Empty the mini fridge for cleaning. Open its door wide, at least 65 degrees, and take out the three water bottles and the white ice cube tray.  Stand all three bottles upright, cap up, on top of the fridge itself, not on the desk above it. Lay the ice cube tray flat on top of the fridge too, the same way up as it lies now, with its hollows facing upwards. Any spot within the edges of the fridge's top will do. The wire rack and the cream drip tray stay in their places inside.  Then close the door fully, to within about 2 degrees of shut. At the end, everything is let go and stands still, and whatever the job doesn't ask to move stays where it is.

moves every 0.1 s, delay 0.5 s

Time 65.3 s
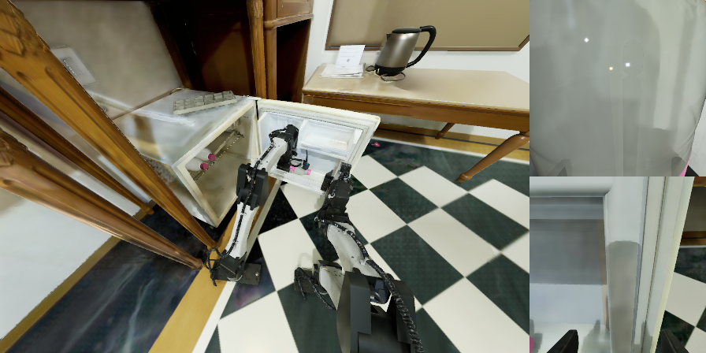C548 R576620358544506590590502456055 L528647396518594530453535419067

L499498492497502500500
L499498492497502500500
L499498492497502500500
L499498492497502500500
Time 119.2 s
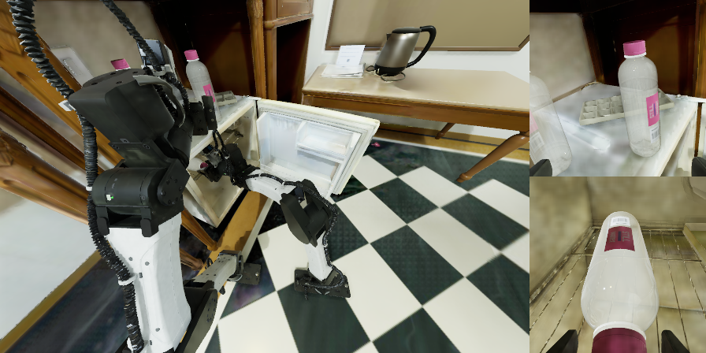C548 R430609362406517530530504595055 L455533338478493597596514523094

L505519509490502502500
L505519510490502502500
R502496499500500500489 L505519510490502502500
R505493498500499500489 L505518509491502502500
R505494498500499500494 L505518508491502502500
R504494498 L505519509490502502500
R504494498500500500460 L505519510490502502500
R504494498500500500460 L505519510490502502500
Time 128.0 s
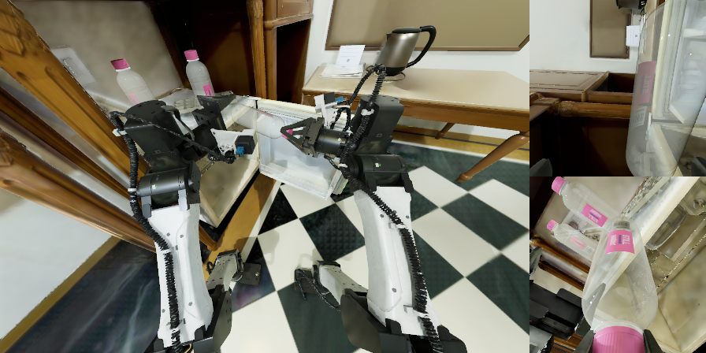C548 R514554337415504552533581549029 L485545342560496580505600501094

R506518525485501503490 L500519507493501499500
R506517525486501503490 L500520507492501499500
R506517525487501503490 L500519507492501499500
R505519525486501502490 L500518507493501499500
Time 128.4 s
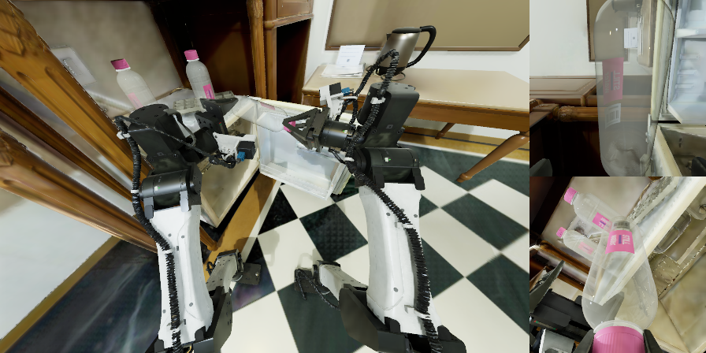C548 R515550336415503552532582547029 L486547341561497579501600503094

R505522525486500502490 L500518507493501499500
R505523525486500502490 L499518508493501499500
R505525526486500502490 L499516508493501499500
R504525526486500502490 L499516508493501499500
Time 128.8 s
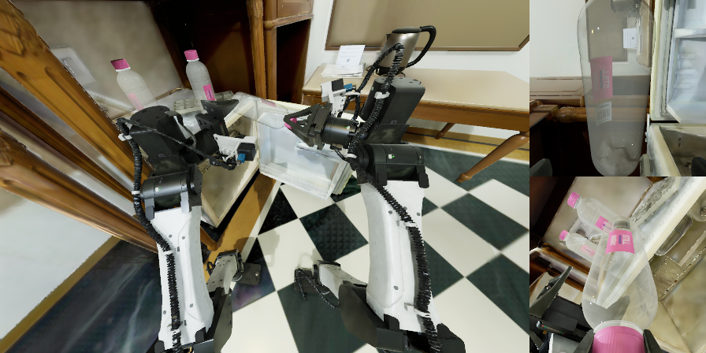C548 R515547336415502553531583547029 L486547341561497579500600503094

R504525526486500502490 L500516508492501499500
R504525526486500502490 L500516508492501499500
R504525526486500502490 L499516508492501499500
R504525526486501502490 L499516507492501498500
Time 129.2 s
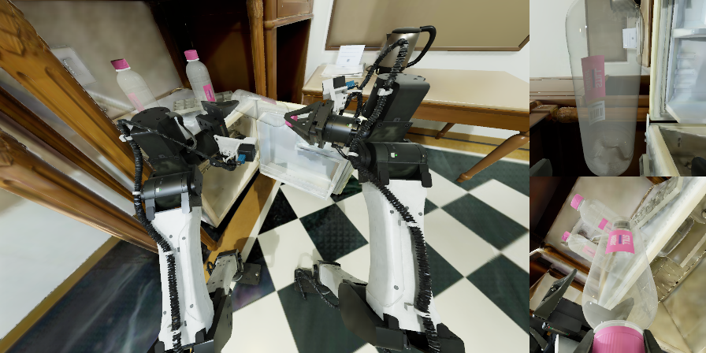C548 R515546336415502553531582547029 L486548341561497579500600503094

R504525526486501502490 L499516507492501498500
R504524524487501502490 L499516507492501498500
R504521520488501502490 L499516508492501498500
R504519519489501501490 L499516508492500498500
R504519519489501501490 L499516508492500498500
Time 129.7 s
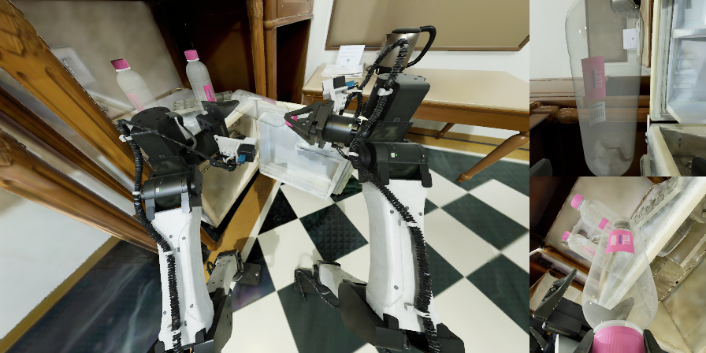C548 R515546336415502552531583547029 L486548341562497579499600504094

R504519519490501501490 L499516509492500498500
R504518519491501501490 L498516509492500498500
R503517518491501501490 L498516509492500498500
R503517518491501501490 L498516509492500498500
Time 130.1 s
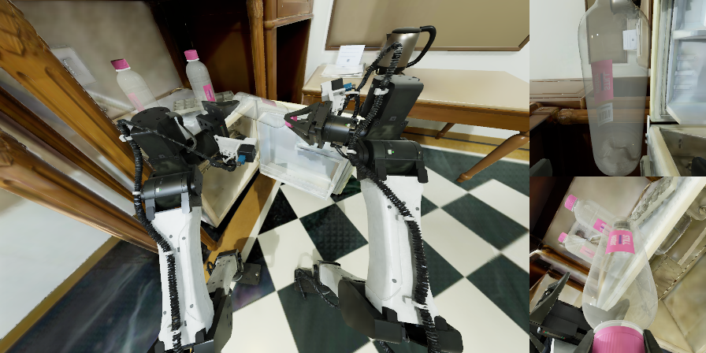C548 R516548337415503552531584545029 L486548341562497578499600504094

R504517518491501501490 L498516509492500498500
R503517518491501501490 L498516508492500498500
R503517518491501501490 L499516508492500498500
R503517518491501501490 L499516508492500498500
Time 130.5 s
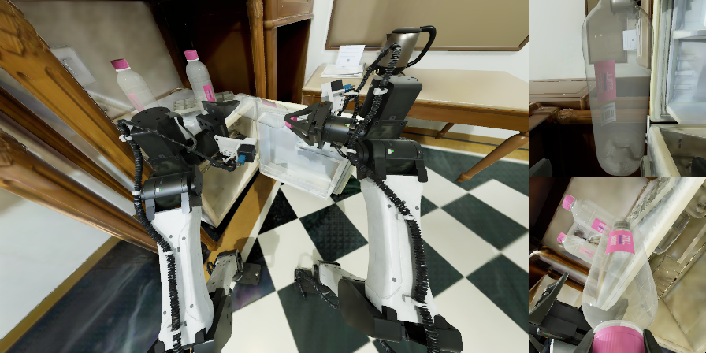C548 R516548338415504552531585543029 L486548341562497578499600504094

R503517518491501501490 L498516508492500498500
R503517518491501501490 L498516509492500498500
R503516517492501501490 L498516509492500498500
R503512512494501501490 L499516508492500498500
R502507505497501501490 L499516509492500498500
R501503501 L498516509492500498500
R501503501 L498516509492500498500
R501503501 L498516509492500498500
R501503500 L501521518490500498500
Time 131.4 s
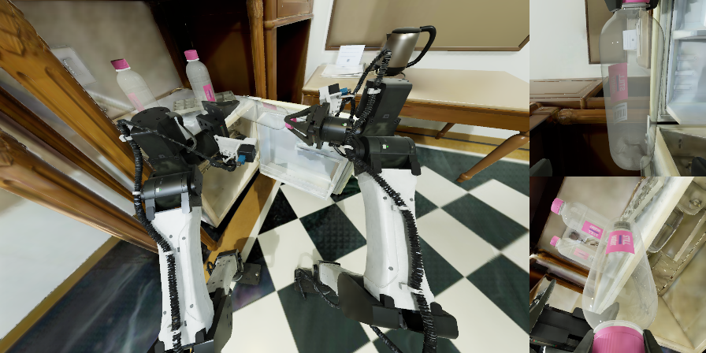C548 R516551341415506552530587538029 L486548341562497578499600504094

R501503501 L504527528488499498500
R501503501 L513525537489499499500
R501503501 L518523546490498499500
R501503500 L511522543491496500500
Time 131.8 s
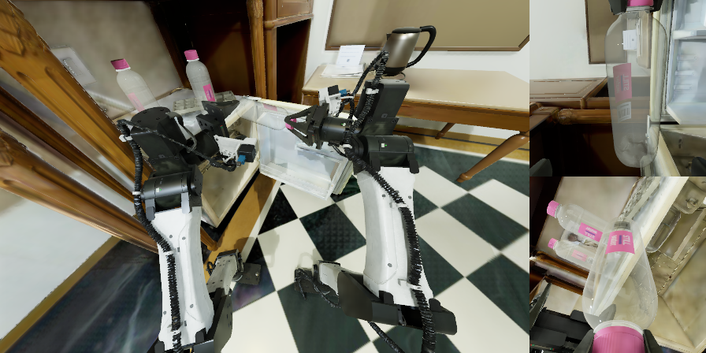C548 R516552342415507552530588537029 L486548341562497578499600504094

R501503500 L510517542493494500500
R501503501 L512512538495494501500
R500503501 L512507526497496501500
R500503500 L512506525497497501500
R500503500 L512506522497498501500
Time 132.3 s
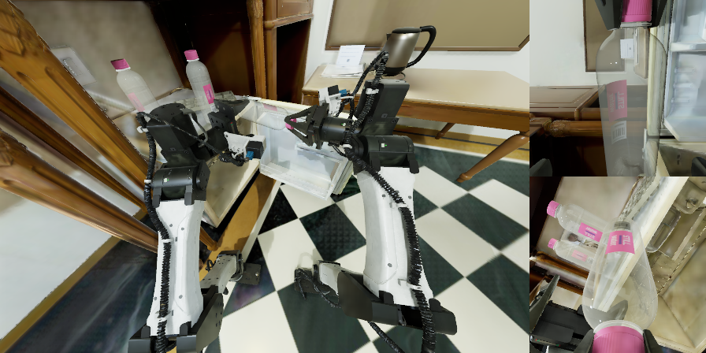C548 R516552342415507552530588537029 L492550347566500575500600500094

R500503500 L512505518497499501500
R500503500 L508507515496499501500
R500503500 L504506512496498501500
R500502500 L503505509497499500500
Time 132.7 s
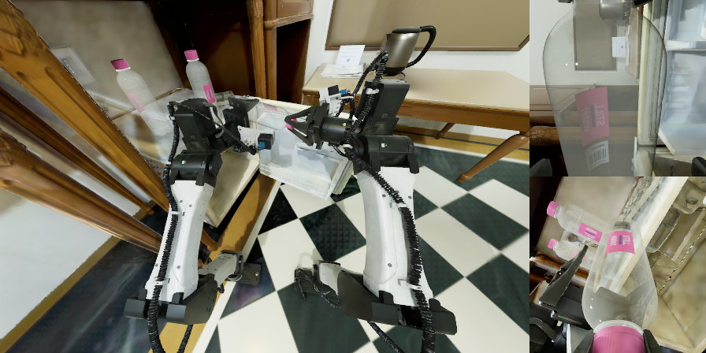C548 R516552342415507552530588537029 L497554356564503576500600496094

L503505508497499500500
R500497498 L502507509497499501460
R500496497 L503508509496499501460
R500497497 L502509509496499501460
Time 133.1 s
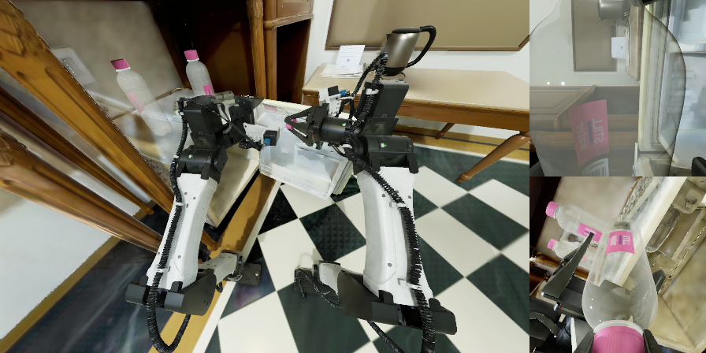C548 R516552342415507552530588536029 L500553359565503576500600496094

R500499497 L502507508496499501460
R500499497 L502507508496499501460
R499499497 L502507508496499501460
R500500497 L502507508496499501490
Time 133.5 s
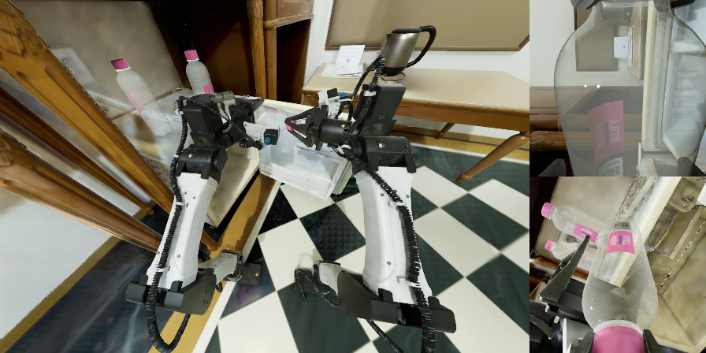C548 R517553343415507553530589535029 L500553359565502576500600497067

R499501498499500499490 L502502506499499500490
R499502498498500499490 L501498504500499500490
R498503498 L500495502502498499490
R499503499 L499495502
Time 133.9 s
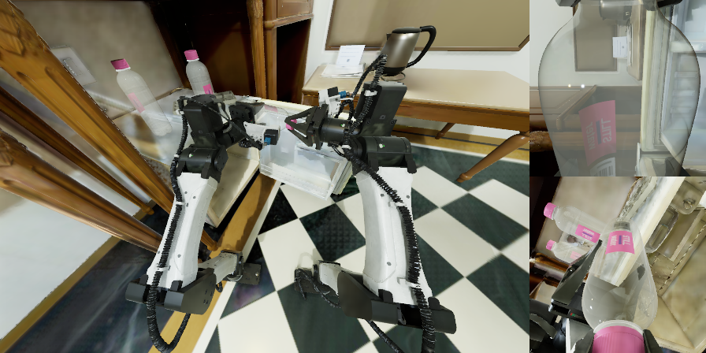C548 R517553343415507553530588536029 L500553359565502576500600497058

R499503499 L499492501503498499490
R499503499 L499489500504499499490
R499503499 L499486499505499499490
R499503498 L499483498506499499490
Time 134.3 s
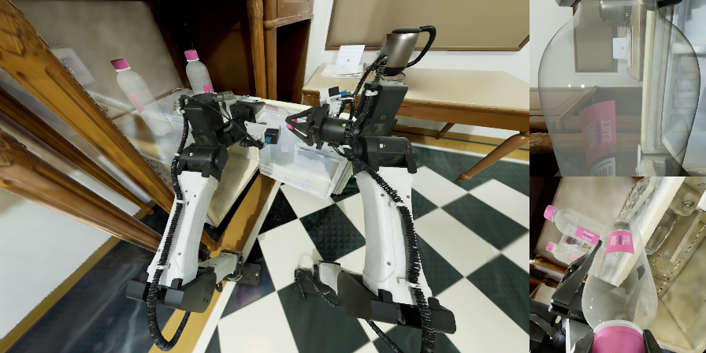C548 R517553343416507554530588536029 L501553360565502576499600497058

R499502498 L499482498507499499490
R499503499 L499482498507499498490
R499503499 L499483498507499498490
R499503499 L499483498507499499490
R499503499 L499483498507499499490
R499503499 L499483498507499499490
R499503499 L499483498506499498490
R499503499 L499483498507499498490
R499504499497499500490 L498484498506498499490
R498505500497499500490 L498485499506498499490
R498505500497498500490 L498486499506498499490
R498505500497498500490 L498486499506498499490
R498505500497498500490 L498486499506498499490
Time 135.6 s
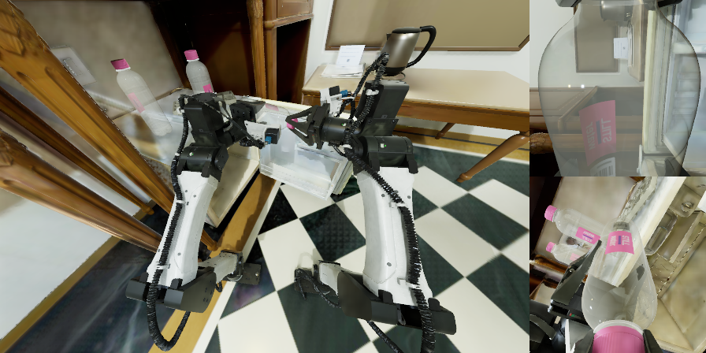C548 R517552343416507554531588536029 L501552360565502576499600498058

R498505500497498501490 L497486499505498499490
R498505501497498501490 L497486499506498499490
R498505501497498501490 L497486499505498499490
R498505501497498501490 L497486499505498499490
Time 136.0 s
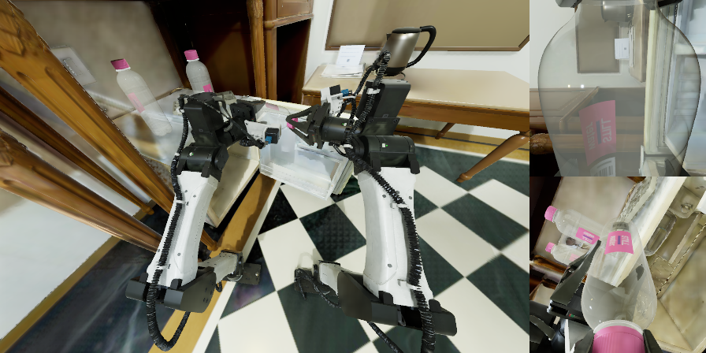C548 R517552343417507555531588536029 L501552359565502576499600498058

R498505501497498501490 L497486499505498499490
R498505501497498501490 L497486499506498499490
R498505501497498501490 L497486499506498499490
R498505501497498501490 L497486499505498499490
R498505501497498501490 L497486499505498499490
R498505501497498501490 L497486499505498499490
R498505501497498501490 L497486499505498499490
R498505501497498501490 L497486499505498499490
R498505500497498501490 L497487499505498499490
R499506500497499501490 L498488499505499499490
R499506500496499500490 L498489499504499498490
R499507500496499500490 L498490499504499498490
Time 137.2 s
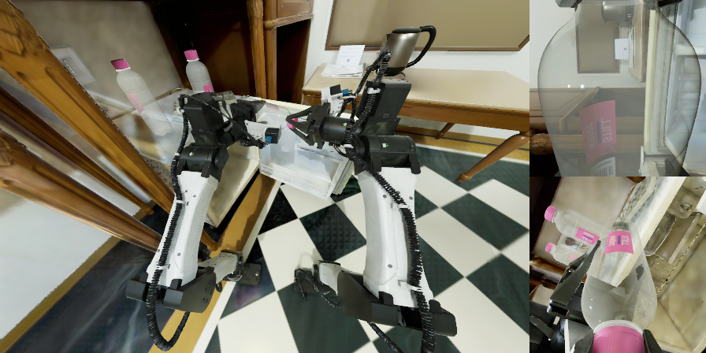C548 R517552343417507555532588536029 L501552359565502576499600498058

R499506500496499500490 L498490499504499498490
R499506500496499500490 L498490499504499498490
R499506500496499500490 L499490499504499498490
R499506499496500500490 L499490499504499498490
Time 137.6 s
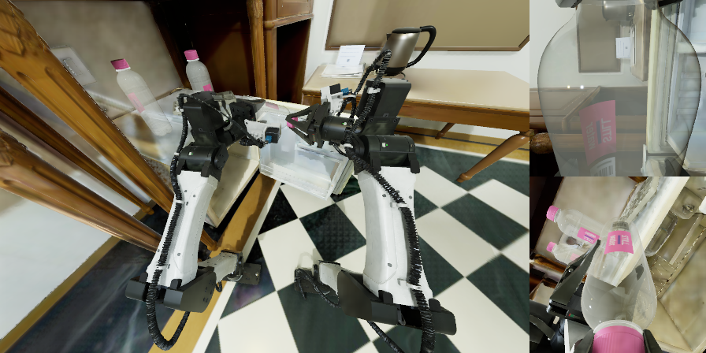C548 R517551343416507554531587537029 L501551360565501576499600499058

R499506499496500500490 L499490498504500498490
R499506499496500500490 L499490498504500498490
R500506499497500500540 L500490498504500499490
R500505498497500500540 L501491497504501499490
R502503498498500500538 L502492495503503499490
R506502500499503499508 L506494491502505499490
R510503496499502499500 L505493491501508499490
R513503492498501499500 L503492493500510499490
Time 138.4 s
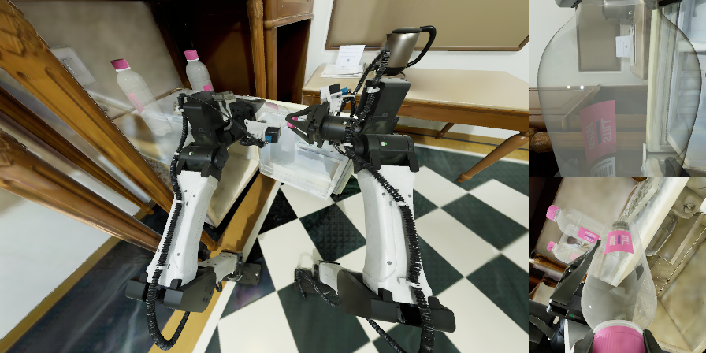C548 R517551343416507554531587538033 L501551360564501577499600499058

R523501492498505499460 L491489502497505496490
R533498495499509499460 L479489510493499492490
R531498498499510500460 L478493510491497491490
R534499506498513500465 L485496504489497489490
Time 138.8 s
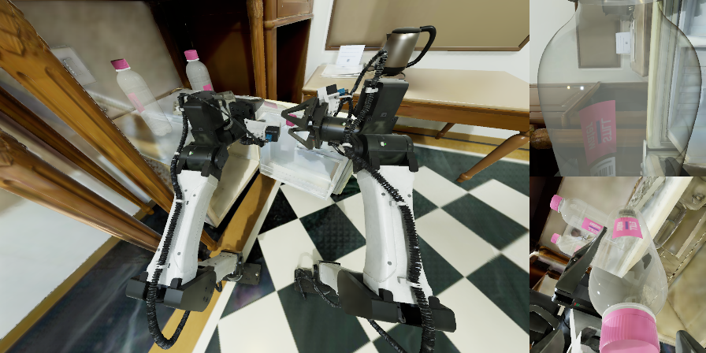C548 R515551341413506549528588539074 L500551361563501578499600499058

R537500515497515500475 L493499497488497488490
R543498522496519500500 L495498494488496486490
R534501520496516500500 L495499494491496489490
R536504522495517500500 L495499494491496488490
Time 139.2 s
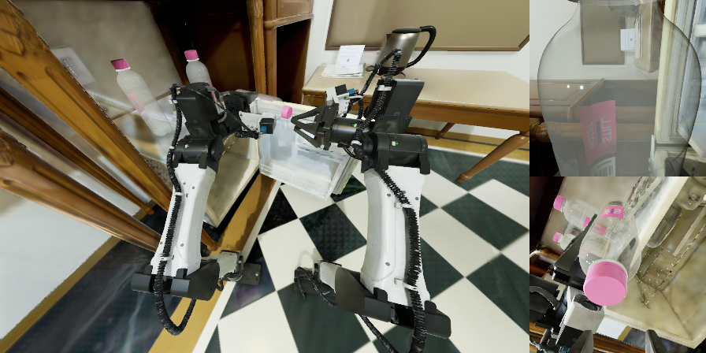C548 R522551339414506551529587539030 L496546364561499579502600499058

R542505523494519501500 L496498492491496487490
R551504527494523501500 L496494489491495485490
R545505524494520501500 L498492488494496487490
R546506522493520501500 L497491487495496487490
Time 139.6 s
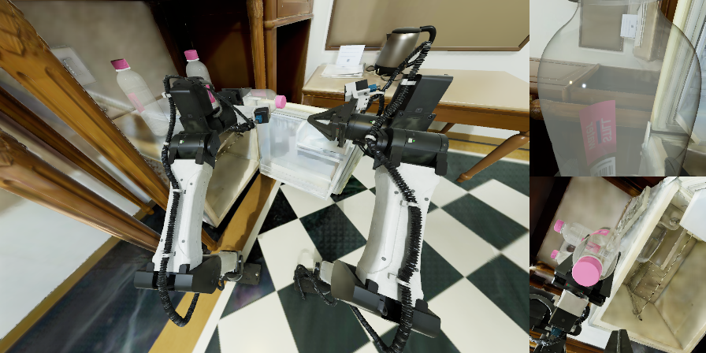C548 R531549342420506560533587536000 L491545366555500583512599492058

R550505521493522502500 L496491486495495486490
R556505521493524502500 L494489484494494485490
R548507518494521502500 L495487482496496487490
R550507516494521502500 L494485480497496486490
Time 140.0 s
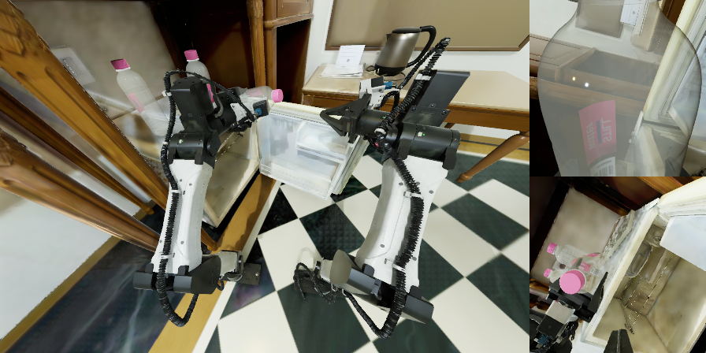C548 R540548347427506568537588531000 L489545367549502587523596485058

R554507514493522503500 L493486481498495485490
R561506514494524503500 L493487480497494484490
R552507512494521503500 L495487480498496487490
R552508510494521503500 L494485478499496486490
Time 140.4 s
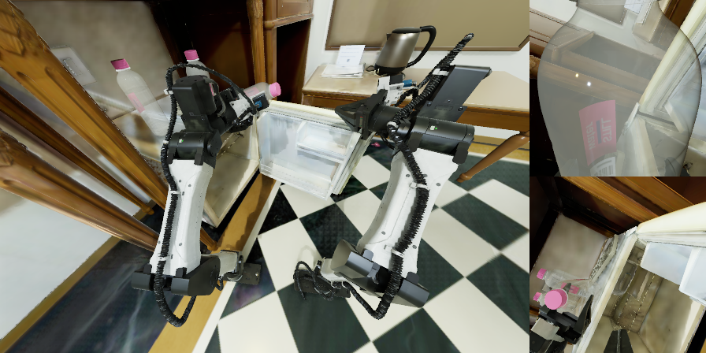C548 R551548351437508577540588525000 L487546367542504591534592481058

R555506507494522503500 L492484477500495485490
R562505506494524503500 L492484477500494483490
R554507505494521504500 L494484478500496486490
R554510506494520504500 L492483478501495485490
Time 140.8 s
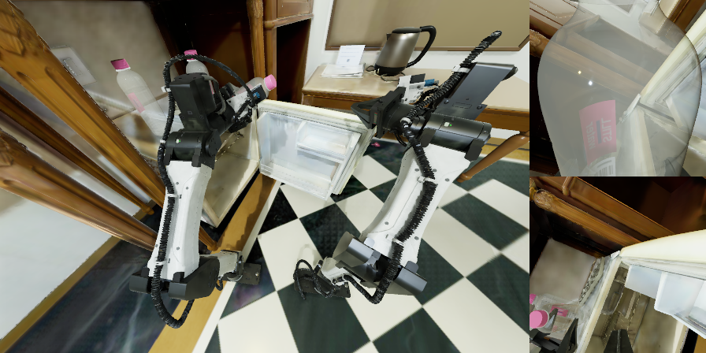C548 R564549354448509585543589517000 L485545366534505594545587479058

R556511506494521505500 L490483477501494484490
R563509506495522504500 L489485477501493483490
R552508504495520504500 L492486479501496486490
R549510513495517504500 L489486480502495486490
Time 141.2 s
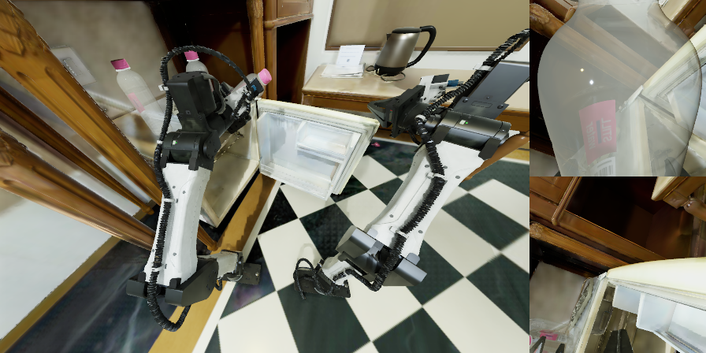C548 R576548356459510591544589510000 L483544364527505596556581480058

R546513521496515505500 L487485480502493486490
R550515528496514505500 L485486480502491484490
R544515522496514504500 L489487481503494487490
R540513525497513503500 L487488482503493487490
